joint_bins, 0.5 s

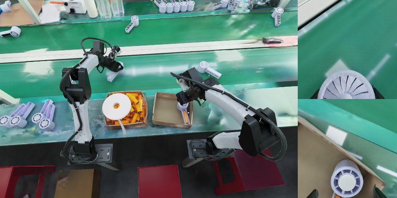R joints 25 75 51 -45 1 0, 262 -190 112, 33 14 -93, 42 -91 1, 65. L joints -4 134 105 -34 29 28, 545 186 55, 37 -51 -78, -67 -72 15, 59. Camera -151 3 899, 46 0 -89, -4 -100 -2

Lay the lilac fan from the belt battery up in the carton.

138 111 96 198 124 116 244 116 117 135 93 154 65 49
